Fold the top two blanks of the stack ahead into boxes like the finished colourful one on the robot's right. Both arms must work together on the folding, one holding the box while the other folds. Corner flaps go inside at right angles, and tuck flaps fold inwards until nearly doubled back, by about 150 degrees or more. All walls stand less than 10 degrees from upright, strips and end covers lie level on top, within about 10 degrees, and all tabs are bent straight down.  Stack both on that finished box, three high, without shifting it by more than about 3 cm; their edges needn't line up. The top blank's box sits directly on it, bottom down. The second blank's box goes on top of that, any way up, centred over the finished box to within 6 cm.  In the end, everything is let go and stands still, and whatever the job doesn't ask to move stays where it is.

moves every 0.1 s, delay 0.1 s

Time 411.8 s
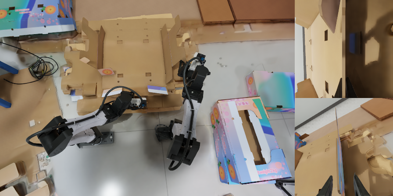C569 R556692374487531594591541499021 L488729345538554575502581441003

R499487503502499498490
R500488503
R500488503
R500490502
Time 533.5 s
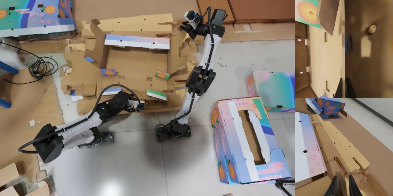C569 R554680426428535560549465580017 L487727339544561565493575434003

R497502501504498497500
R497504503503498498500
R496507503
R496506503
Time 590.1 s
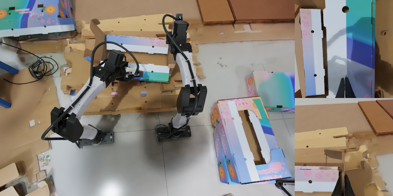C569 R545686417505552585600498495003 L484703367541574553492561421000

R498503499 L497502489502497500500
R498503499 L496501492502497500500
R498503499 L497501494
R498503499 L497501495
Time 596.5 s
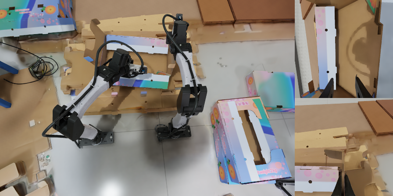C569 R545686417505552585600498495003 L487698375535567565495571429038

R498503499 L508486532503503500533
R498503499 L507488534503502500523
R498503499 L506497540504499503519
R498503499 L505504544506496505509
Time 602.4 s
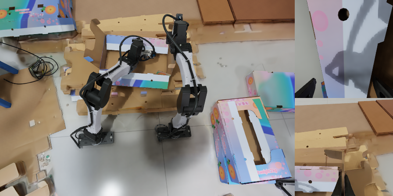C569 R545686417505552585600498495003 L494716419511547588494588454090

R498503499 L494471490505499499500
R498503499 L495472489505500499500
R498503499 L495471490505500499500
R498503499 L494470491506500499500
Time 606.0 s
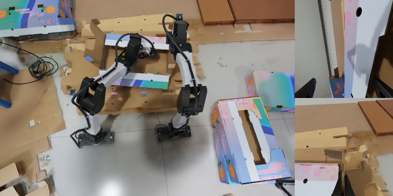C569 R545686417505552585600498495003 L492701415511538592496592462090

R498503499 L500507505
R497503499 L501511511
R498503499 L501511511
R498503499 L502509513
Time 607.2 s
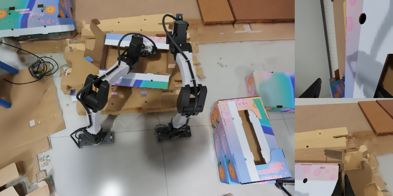C569 R545686417505552585600498495003 L495703419512535593498594465070

R498503499 L495507499501500503486
R498503499 L495506499501500503481
R498503499 L495504498502500503487
R498503499 L495505498503501502481
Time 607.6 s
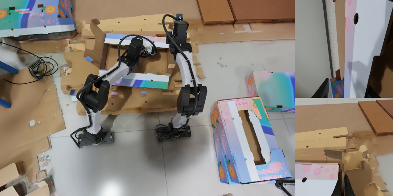C569 R545686417505552585600498495003 L495704419513532594498595468044

R498503499 L495504499503501503486
R498503499 L495503499502500503480
R498503499 L494502500503500503486
R498503499 L494502499502500502494
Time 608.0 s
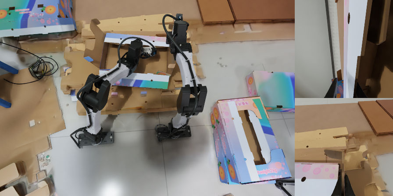C569 R545686417505552585600498495003 L495705419513529595498596471019

R498503499 L494503499
R497503499 L495503500
R498503499 L495501500
R498503499 L495501500500500503484
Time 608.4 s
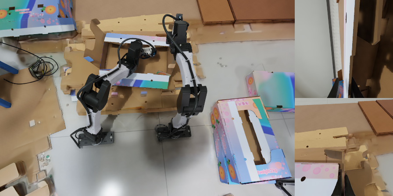C569 R545686417505552585600498495003 L495705419514528595498596472016

R497503499 L495501500500500502484
R498503499 L495499500
R498503499 L495500500
R498503499 L496500500
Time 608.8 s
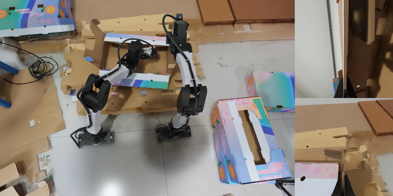C569 R545686417505552585600498495003 L495705419514527595497596473003

R498503499 L496500500
R497503499 L496500500
R498503499 L496500500
R498503499 L496500500
R498503499 L496500501
R498503499 L496501501
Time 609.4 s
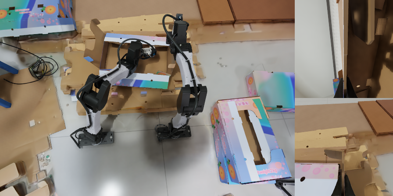C569 R545686417505552585600498495003 L495705419514527595497596473003

R498503499 L497501501
R498503499 L497501501
R498503499 L497501501
R497503499 L497500501
R498503499 L497501501
R498503499 L497501501
R498503499 L497500501
R498503499 L497501501
R497503499 L497501501
R498503499 L497501497
R498503499 L497501494
R497503499 L497501495
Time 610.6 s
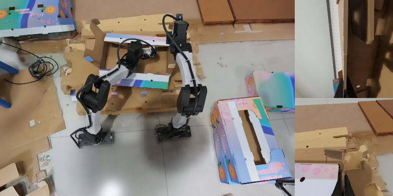C569 R545686417505552585600498495003 L495705418515528595497596473003

R498503499 L497501495501498501498
R498503499 L497502493502497501498
R497503499 L497502494502497501498
R497503499 L497502493501497501498
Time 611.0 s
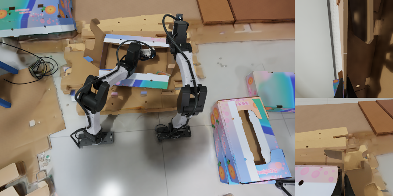C569 R545686417505552585600498495003 L494705416516527595497596473003

R497503499 L497502492501497501498
R498503499 L497502493501497501498
R498503499 L498501496501497501498
R498503499 L498501498501496501498
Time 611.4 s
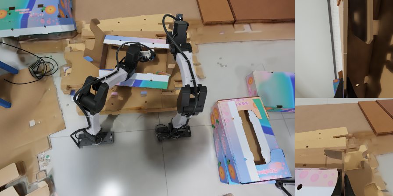C569 R545686417505552585600498495003 L494705414517526595497596474003

R498503499 L498501499501496501498
R498502499 L498501499501496501498
R498503499 L498501499501496501498
R498502499 L498501499501496501498
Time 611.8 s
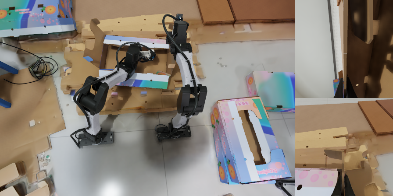C569 R545686417505552585600498495003 L494705414517526595497597474003

R498503499 L498501499501496501498
R498502500 L498501500501497501498
R498502499 L498501500
R498502499 L498501501
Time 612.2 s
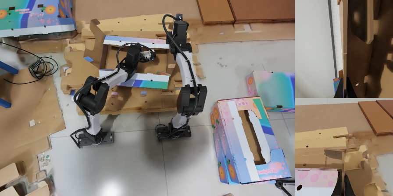C569 R545686417505552585600498495003 L494705414515525595497597475003

R499502499 L498500501
R499502500 L498500501
R499502499 L498500501
R498502499 L498500501
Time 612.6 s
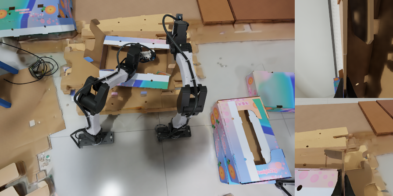C569 R545686417505552585600498495003 L494705414515525596497597475003

R498502499 L498500501
R499502500 L498500501500499501517
R499502499 L498500501500499501517
R499502499 L501500501500501499512
R499502499 L518500497499508495500
R499502500 L526500495498511494500
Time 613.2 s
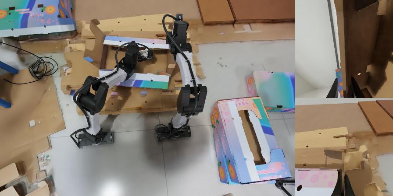C569 R545686417505552585600498495003 L487705415502525597493597476018

R499502500 L525500496499511494500
R499502499 L521499497499510494500
R499502499 L519498498499509495500
R499502499 L516498498500507496500
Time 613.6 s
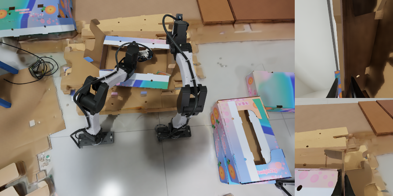C569 R545686417505552585600498495003 L489706415506526596495597475018

R499502499 L511498499500505498500
R499502499 L506498500
R499502499 L502497501
R498502499 L500497501
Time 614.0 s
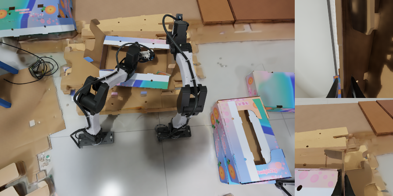C569 R545686417505552585600498495003 L492706414512526596496597474018

R498502499 L499497502
R499502499 L499497502
R499502500 L499497502
R499502499 L499497502
R499502499 L499498501
R499502500 L499499501
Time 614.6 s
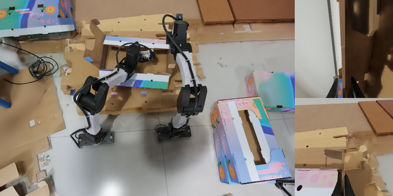C569 R545686417505552585600498495003 L492706414513526596496597474018

R499502499
R499502499
R499502499
R499502500
R499502499
R499502499 L499501500500500500481
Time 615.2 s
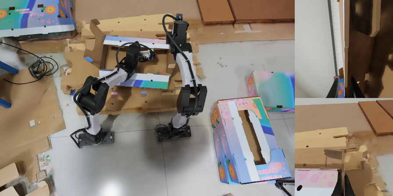C569 R545686417505552585600498495003 L492705414513526596496597475018

R499502500 L500501500500500500481
R499502499
R499502499
R499502499
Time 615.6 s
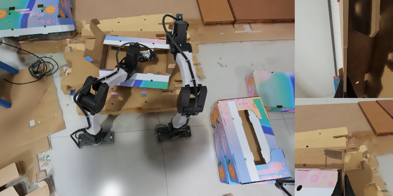C569 R545686417505552585600498495003 L492705414513526596497597475003

R499502499
R499502499
R499502499
R499502499 L499501501
R499502499 L500501502501500500498
R499502499 L500501503
R498502499 L500501503501500500497
R498502500 L501502502
R499502500 L501502501
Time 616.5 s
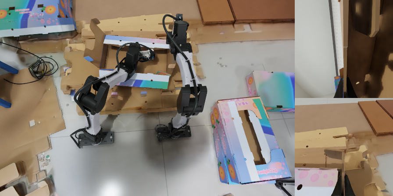C569 R545686417505552585600498495003 L493705415513524596496597476003

R500502499 L501502501
R500502500 L501502501
R499502500 L501502501
R499502500 L501502501
L501502501500500500517
R500502500 L501502500500500500517
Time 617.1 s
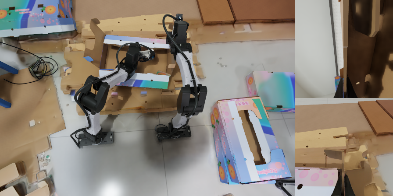C569 R545686417505552585600498495003 L493705415513524596496597476005

R499502500 L500501500500500500512
R499502500 L499497500
L500496499
L500496499
L500496499
L499496499
L500496499
L500497499
L499497499
L499497500
L499497499
L500497499
L500498499
L499498499
L499498500
L499498499
L500498499
L500498499
L500498499
L499499498499500500500
L499501497498500500500
R500502500 L499503496497500500500
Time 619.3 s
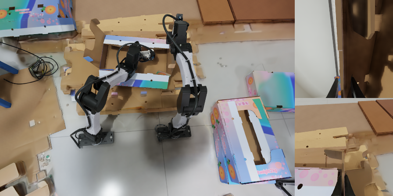C569 R545686417505552585600498495003 L493706415512524596496597476018

R500502500 L500505495496500500500
L500506495495499500500
L500506495495499499500
L500504496496500499500
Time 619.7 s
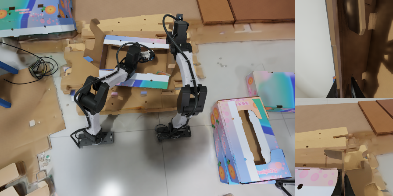C569 R545686417505552585600498495003 L492708414512529595495596472018

L502503496496500498500
L502503495496500499500
L502502495496500499500
L503501496497500498500
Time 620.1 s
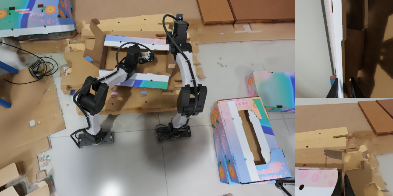C569 R545686417505552585600498495003 L491710413511534594494594467018

L504500496497500498500
L504500497
L504498498
L504496499
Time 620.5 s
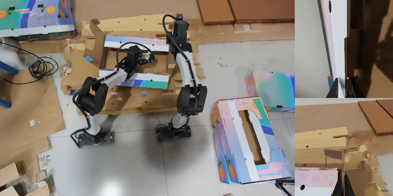C569 R545686417505552585600498495003 L491711412511537592495593464018

L503496500
L503496500
L503496500
L503496500
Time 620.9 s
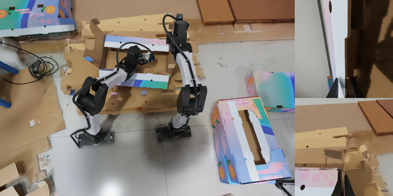C569 R545686417505552585600499495003 L491711412511537592495593463018

L503496500
L502497500
L501498500
hold
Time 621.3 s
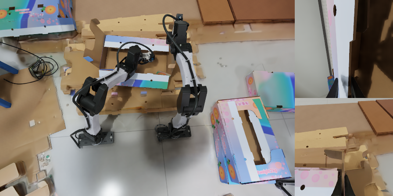C569 R545686417505552585600499495003 L492710411511536592496593464018

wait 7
R500502500
hold
L500500500500500500506
L500500500500500500506
hold
hold
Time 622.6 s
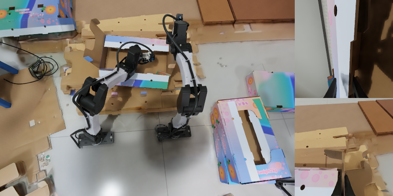C569 R545686417505552585600499495003 L492710411511536592496593464023

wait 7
L500500500500500500509
L500500500500500500509
L500500500500500500505
hold
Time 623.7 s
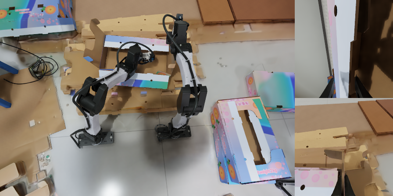C569 R545686417505552585600499495003 L492710411511536592496593464032

hold
hold
hold
hold
hold
hold
hold
R500502500
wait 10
R499502500
L499497491
L497494482
L496492473
L493499469
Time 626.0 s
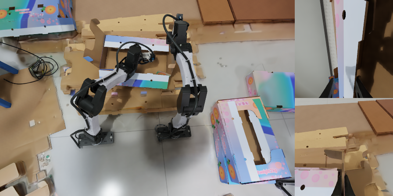C569 R545686417505552585600499495003 L493706409513534593497594466032

L492499467490500501507
L490496465481501500507
L492489468479501496508
L500476475482502490505
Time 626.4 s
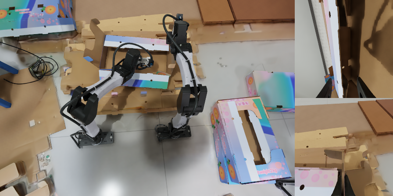C569 R545686417505552585600499495003 L489705396512550586492587451039

L503478478482503488506
L504487478480503489505
L505492479479504490506
L504493480478503490500
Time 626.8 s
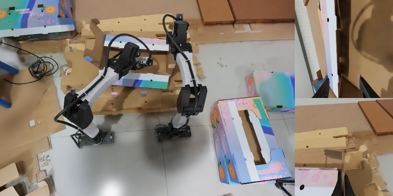C569 R545686417505552585600499495003 L489697385518568572495573432047

L503495482478503490506
L504500483477503491500
L505510484475503492500
L506517485473503493500
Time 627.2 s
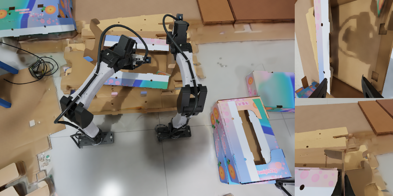C569 R545686417505552585600499495003 L488690376526580554498557418053

L506521485473504493500
L506522485473504493500
L506524485473504493500
L506526485473504493500
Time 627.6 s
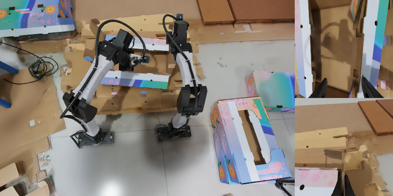C569 R545686417505552585600499495003 L488692368531590530498533405053

L506530485473504492500
L505533485473505492500
L505540490477504493500
L506542496482504494500
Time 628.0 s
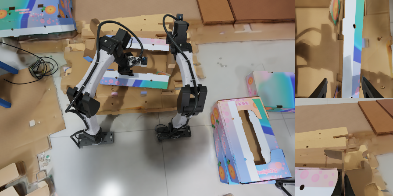C569 R545686417505552585600499495003 L488697361538592506497508400053

L504544496485504496500
R500502500 L502542497487503498500
L500534499489502500500
L499526500491502500500
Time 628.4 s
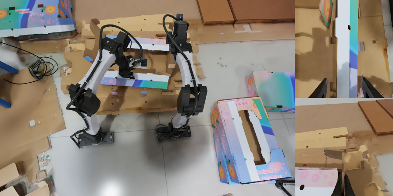C569 R545686417505552585600499495003 L489703360542591497495499400053

L499523499492501500500
R500502500 L498522496493501501500
L498522494493501501500
L498520493494501501500
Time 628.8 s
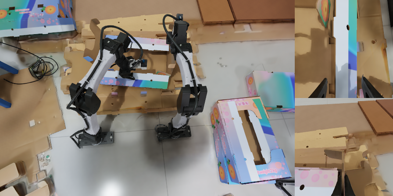C569 R545686417505552585600499495003 L490705360542591495494497400053

L498515493495501500500
L498510492495501500500
L498506491496501500500
L498504490497501500500
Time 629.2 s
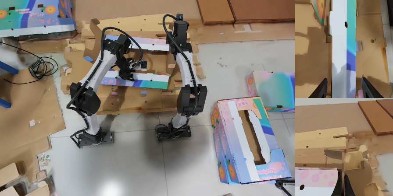C569 R545686417505552585600499495003 L489707359541591493494495400053

L498503489497501500500
L497504489496501500500
L496506489495500500500
L497507489495500500500
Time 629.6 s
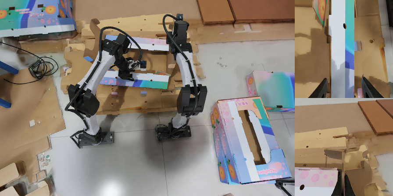C569 R545686417505552585600499495003 L489704358542591495494497400053

L498508490495500500500
L498509492495500500500
L499510493495500501500
L499511493494501501500
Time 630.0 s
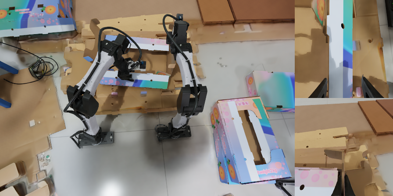C569 R545686417505552585600499495003 L488703357542590496494498400053

L499511493494501501500
L499510495495501500500
L500510496496501500500
L500508497497500500500
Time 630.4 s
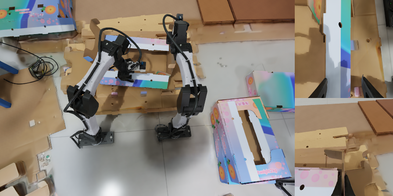C569 R545686417505552585600499495003 L488704356542591493494495400053

L500505499
L500503500
R500502500 L500502501
L500502501
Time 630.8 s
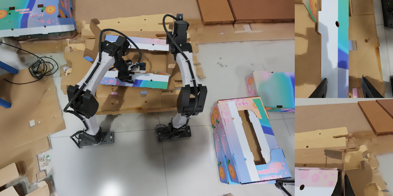C569 R545686417505552585600499495003 L488706355542590491494493400053

L500502501
L500502500
L500502500
R500502500 L500502500
L500502500
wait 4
R500502500 L500492500
L500483499
L498479508
L496477517503500499500
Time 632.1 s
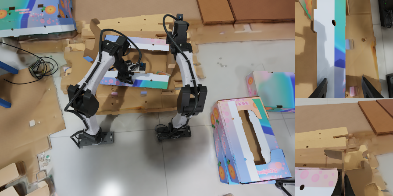C569 R545686417505552585600499495003 L487704353541591488494490401053

L496485518
L495492518503500499500
L495494515503500499500
L496493514503500499500
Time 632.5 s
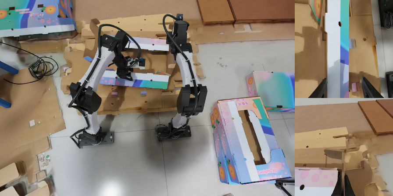C569 R545686417505552585600499495003 L487701357540591488495489401053

L495493514503500499500
L495493513503500499500
R500502500 L496494510503501499500
L498493508503501498500
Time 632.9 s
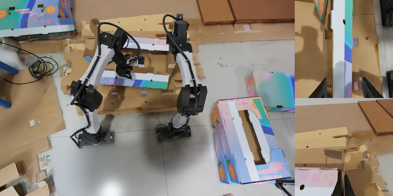C569 R545686417505552585600499495003 L486701359540591487495488401053

L499493506503501498500
R500502500 L499493506503500499500
L499493506503500499500
L498494506
